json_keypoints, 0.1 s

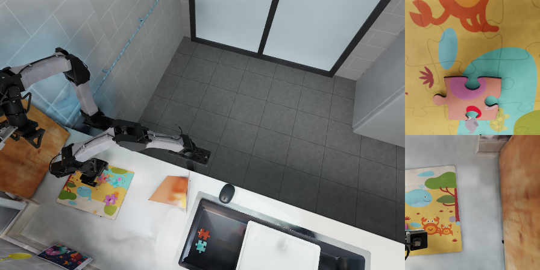R 275 -295 500, 47 1 -88, -1 -100 -2, 92. L 268 -84 248, -1 10 -99, -100 1 1, 72. Camera 392 458 1323, -41 -15 -90, -34 94 0
{"right": {"points": [218.9, -295.8, 605.9, 275.4, -238.9, 500.5, 274.1, -350.8, 498.8]}, "left": {"points": [268.8, -96.5, 367.1, 222.2, -84.0, 248.0, 314.2, -84.5, 247.4]}}

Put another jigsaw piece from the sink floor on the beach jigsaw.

{"right": {"points": [218.8, -295.7, 606.0, 275.4, -238.8, 500.7, 274.1, -350.8, 499.0]}, "left": {"points": [271.6, -94.5, 366.5, 224.9, -83.0, 247.2, 317.5, -82.7, 246.9]}}
